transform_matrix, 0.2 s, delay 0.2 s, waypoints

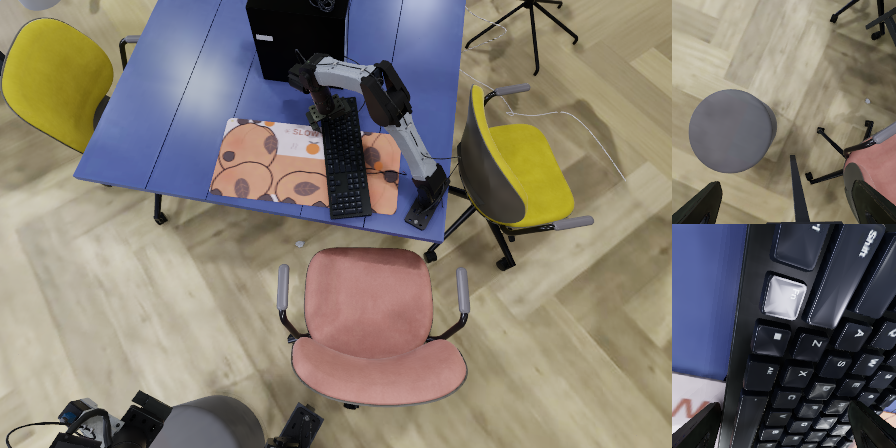R 396 -478 25, -20 -10 -97, -59 -78 20, 89. L 279 443 296, 46 0 -89, -2 -100 -1, 92. Camera 9 154 1074, 18 -30 -94, -86 -51 0
right matrix: 0.784 -0.587 -0.203 0.396 -0.613 -0.784 -0.097 -0.478 -0.102 0.200 -0.974 0.025; gripper: 0.089
left matrix: 0.886 -0.021 0.463 0.279 -0.023 -1.000 -0.001 0.443 0.463 -0.009 -0.887 0.296; gripper: 0.092

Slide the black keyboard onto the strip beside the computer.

right matrix: 0.736 -0.632 -0.242 0.361 -0.668 -0.737 -0.106 -0.505 -0.111 0.240 -0.964 0.029
left matrix: 0.886 -0.021 0.464 0.279 -0.022 -1.000 -0.001 0.443 0.464 -0.009 -0.886 0.296
